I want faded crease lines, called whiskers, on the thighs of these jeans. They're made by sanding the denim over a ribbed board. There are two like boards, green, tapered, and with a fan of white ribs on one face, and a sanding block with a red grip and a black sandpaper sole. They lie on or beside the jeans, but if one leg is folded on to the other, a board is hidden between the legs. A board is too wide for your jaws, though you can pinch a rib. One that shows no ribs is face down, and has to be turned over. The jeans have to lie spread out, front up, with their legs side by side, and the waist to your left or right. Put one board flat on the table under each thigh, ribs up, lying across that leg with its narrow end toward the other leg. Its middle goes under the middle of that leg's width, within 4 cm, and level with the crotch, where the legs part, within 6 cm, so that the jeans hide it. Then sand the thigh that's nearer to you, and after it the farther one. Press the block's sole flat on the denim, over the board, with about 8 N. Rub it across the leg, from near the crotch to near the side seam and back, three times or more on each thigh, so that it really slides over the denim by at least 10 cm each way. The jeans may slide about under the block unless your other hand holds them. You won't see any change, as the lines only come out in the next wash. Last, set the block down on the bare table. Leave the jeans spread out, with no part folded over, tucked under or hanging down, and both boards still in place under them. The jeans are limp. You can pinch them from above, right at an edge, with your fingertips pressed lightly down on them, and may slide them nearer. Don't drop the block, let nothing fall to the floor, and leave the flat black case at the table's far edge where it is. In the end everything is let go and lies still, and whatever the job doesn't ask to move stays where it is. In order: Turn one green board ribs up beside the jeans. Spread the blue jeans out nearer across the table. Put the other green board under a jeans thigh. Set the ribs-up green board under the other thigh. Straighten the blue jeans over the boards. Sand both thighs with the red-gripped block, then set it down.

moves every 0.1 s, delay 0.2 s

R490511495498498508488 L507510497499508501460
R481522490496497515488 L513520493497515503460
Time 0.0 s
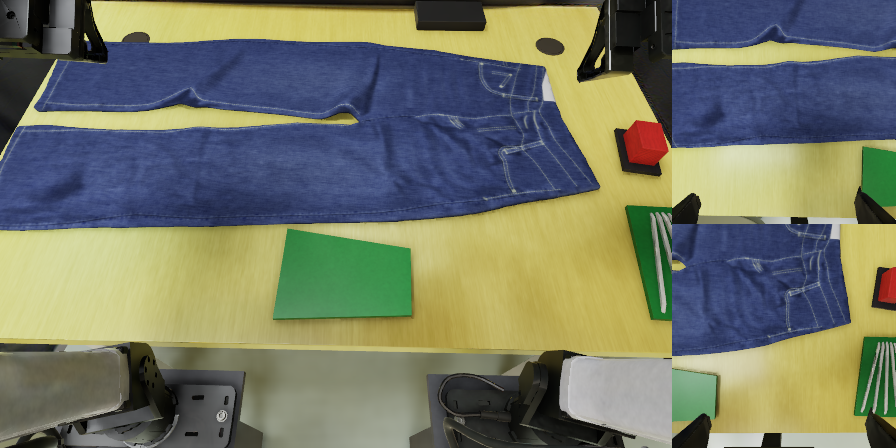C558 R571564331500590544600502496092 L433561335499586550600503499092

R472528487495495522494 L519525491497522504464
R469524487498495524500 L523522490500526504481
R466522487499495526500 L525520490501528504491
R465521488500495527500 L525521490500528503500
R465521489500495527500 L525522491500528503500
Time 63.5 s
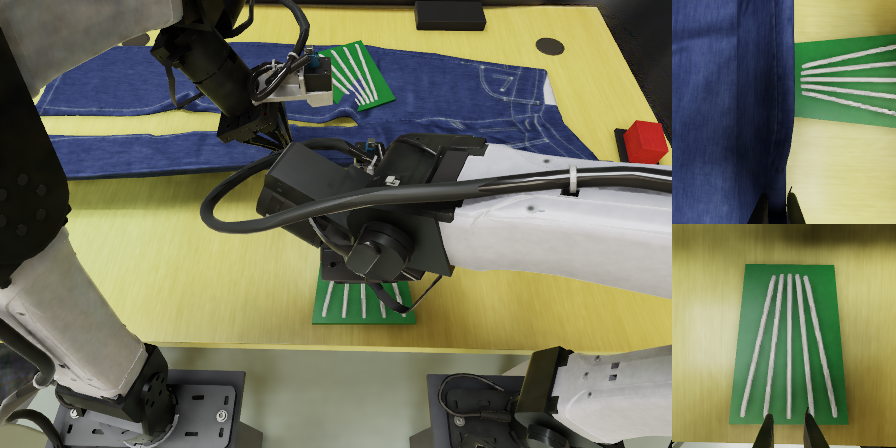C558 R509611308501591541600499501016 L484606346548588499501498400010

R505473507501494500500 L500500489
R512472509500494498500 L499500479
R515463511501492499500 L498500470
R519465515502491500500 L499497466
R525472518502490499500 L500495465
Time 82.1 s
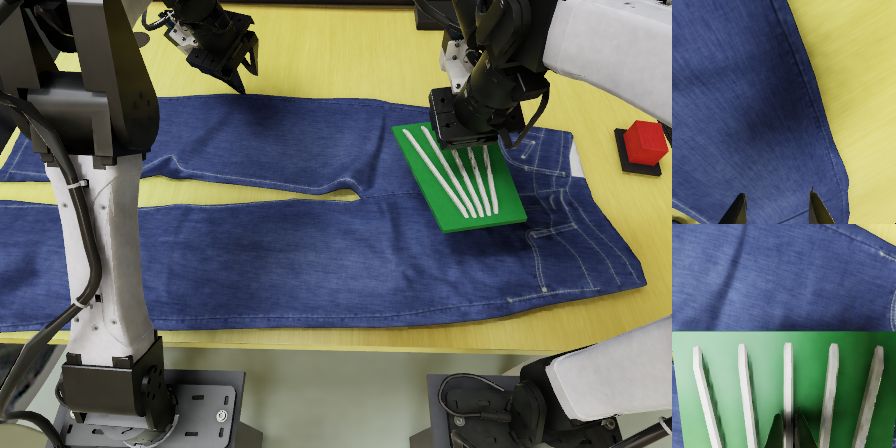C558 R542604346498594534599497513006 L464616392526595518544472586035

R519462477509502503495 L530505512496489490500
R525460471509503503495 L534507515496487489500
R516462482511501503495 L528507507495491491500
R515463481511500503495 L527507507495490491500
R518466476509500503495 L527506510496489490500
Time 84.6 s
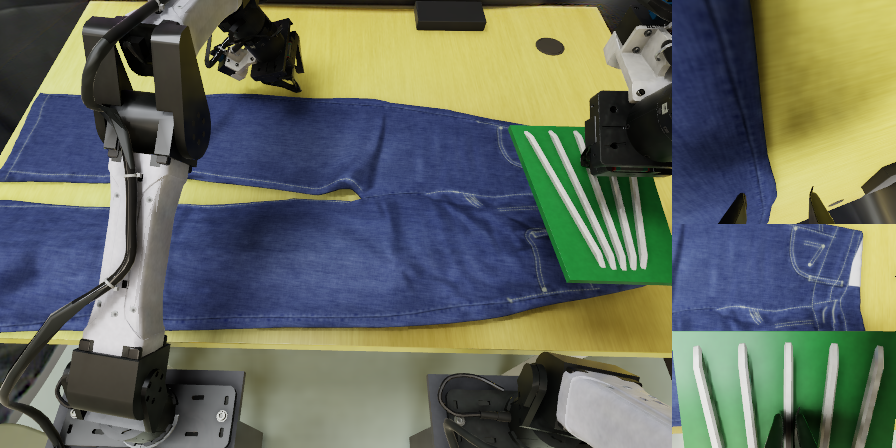C558 R568583321502590543600499497006 L483628406540588524508470595035

L505508494497501499500
L502505496
L500502498
hold
hold
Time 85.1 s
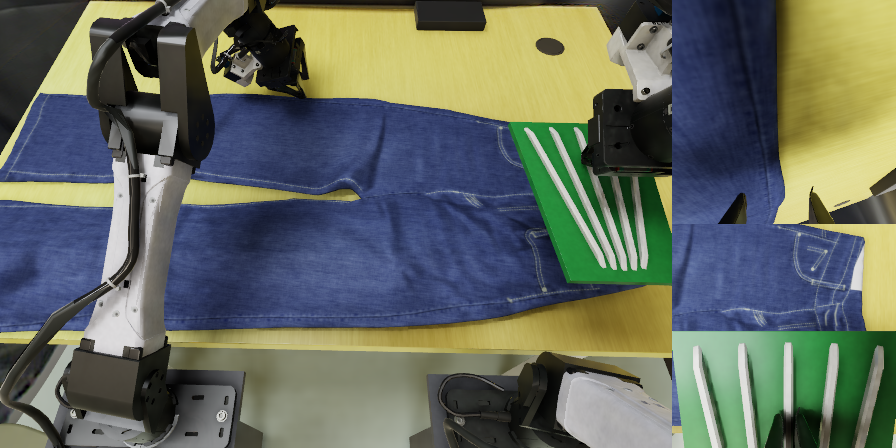C558 R567582321501589545600501498006 L485630404541589521509473596035

L500497502
L499497502
L499497502
L499497501
L499497501
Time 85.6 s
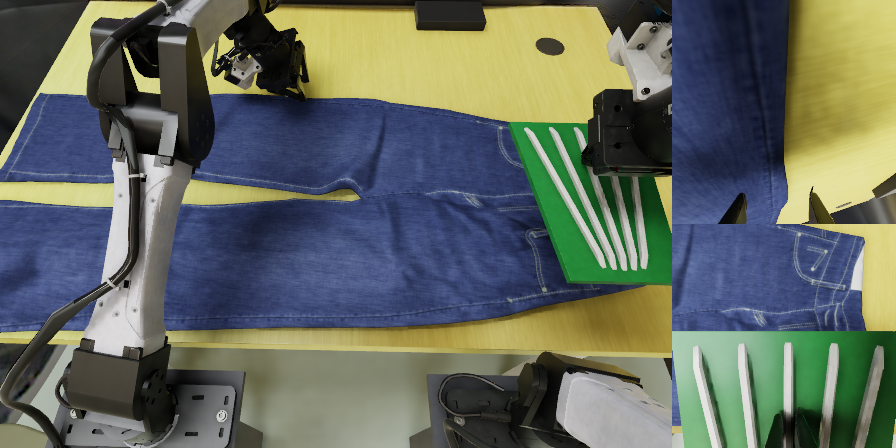C558 R567582321501589545600501498006 L485631404542589520509474596035

L499498501
L499498501
L499502502
L500505502501499500500
L500508502
L499509500
L499506502500498500500
L499509501
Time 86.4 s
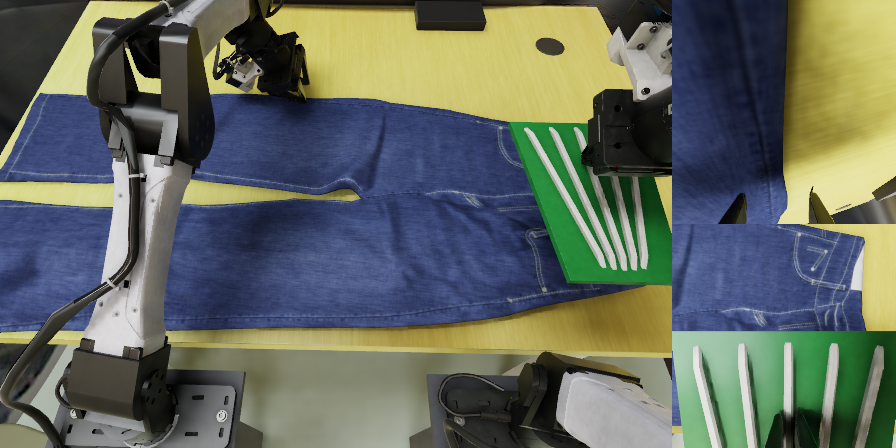C558 R567582321501589545600501498006 L485633404542588521508473596035

L499508500
L499505500
L498504500
L498505499
L499504499
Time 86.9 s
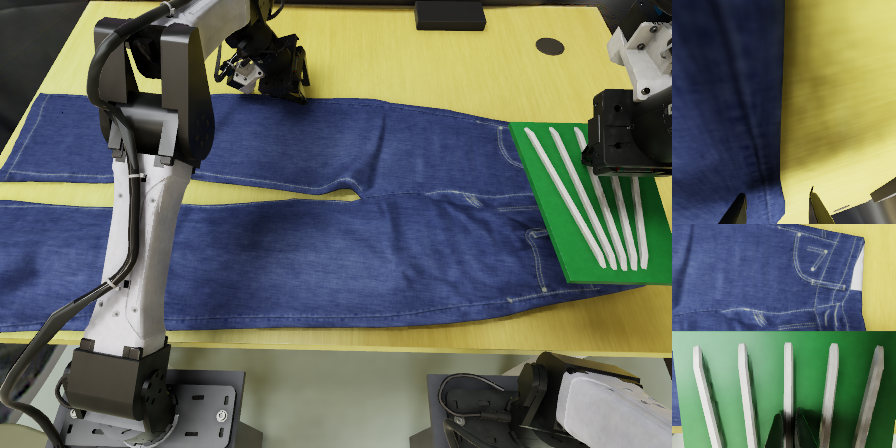C558 R567582321501589545600501498006 L485634405542588522507472596035

L499504499
L499504499
L499504499
L498504499
L499504499
L499504499
L499503499
L499503499
L499503499
L499503499
L499503499
L500502499
L500502499
L500502499
L500502499
L500502499
L500502499
L500502499
L500502499
L499502500500499500466
L499502500500499500466
L498501500500499501489
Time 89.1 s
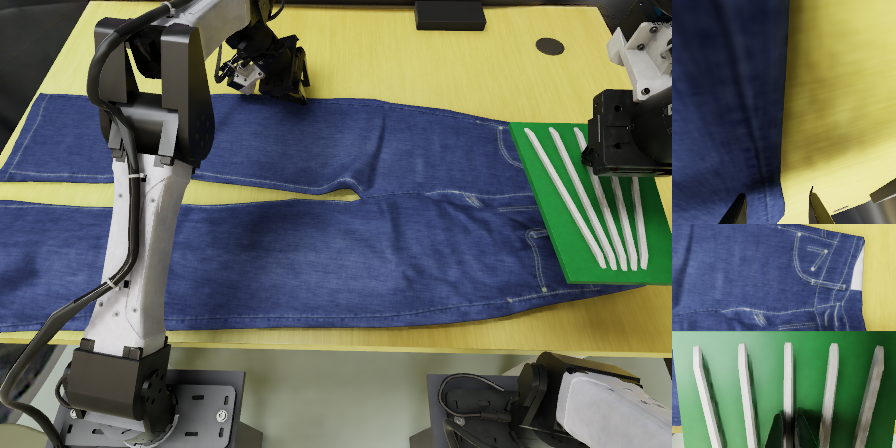C558 R567582321501589545600501498006 L486635405542588522507473596024

L499499499499500501492
L499498500500500501492
L499498501500500501492
L499475500505500501492
L499451499510500501492
L499430493514499502492
L501410490518500501492
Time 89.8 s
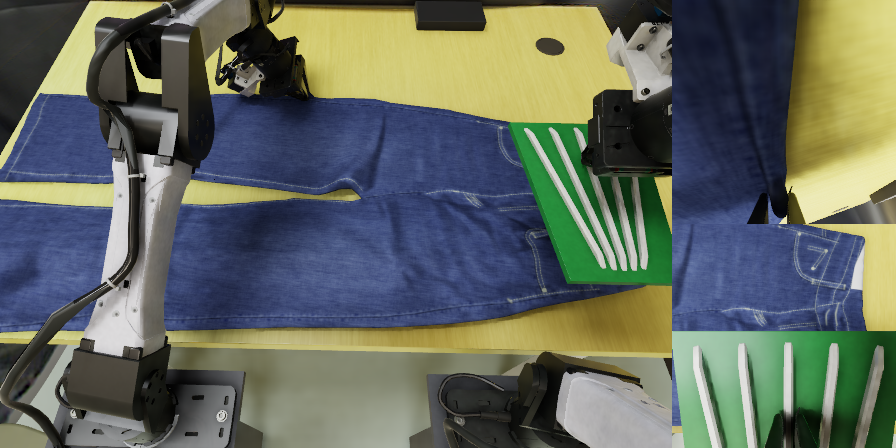C558 R567582321501589545600501498006 L485635404542588522506473596010

L504416498518501499492
L506415491518501498492
L506417482517501498492
L506429485515501498492
L507423479514501497492
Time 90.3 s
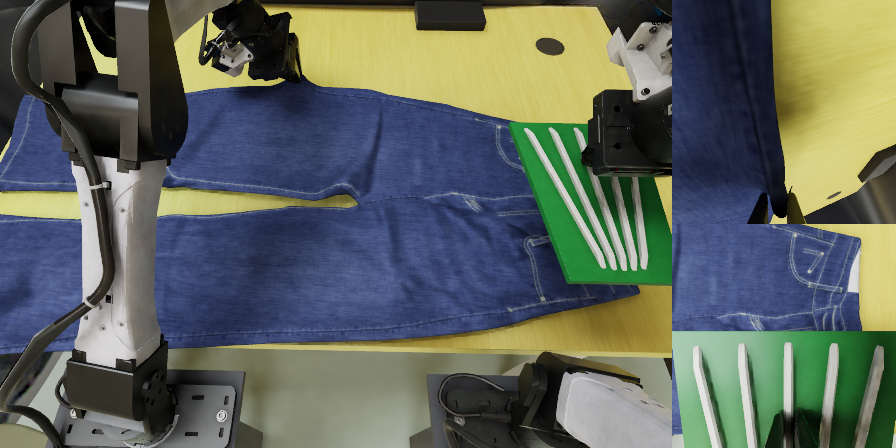C558 R567582321501589545600501498006 L483619398537588530506465594010

L507422470511501496492
L508432475510502496492
L508429469511502495492
L507430461511502496492
L507434454510502496492
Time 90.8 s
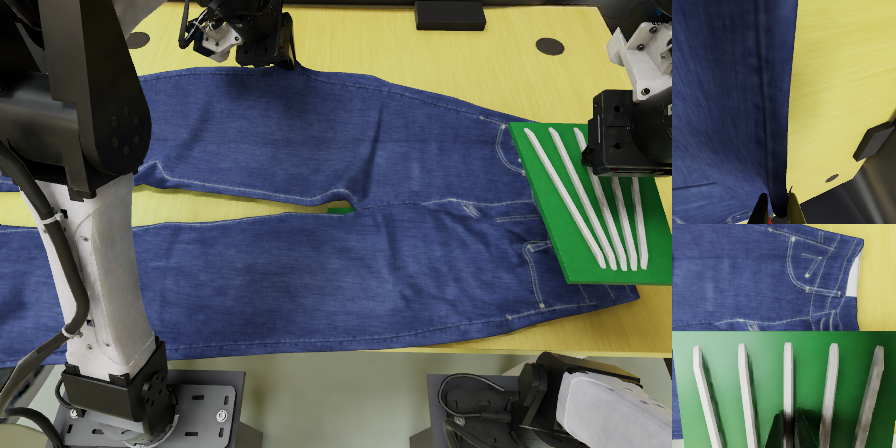C558 R567582321501589545600501498006 L482603387534588534505462592010

L506436456511502496492
L505443460511502495492
L505454472510502496492
L505460471510502496492
L504464465509502496492
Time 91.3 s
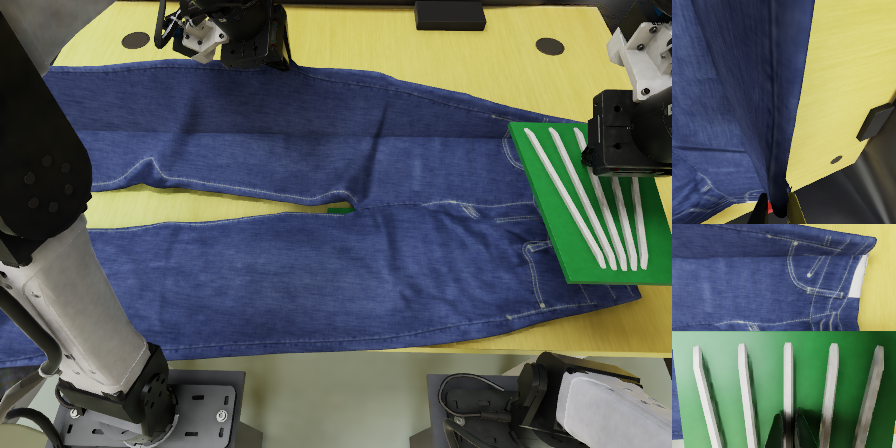C558 R567582321501589545600501498006 L483591370534587535504461592010

L504462458510501496492
L504461471511501496492
L503467470511501496492
L502476465509501496492
L502480458508501496492
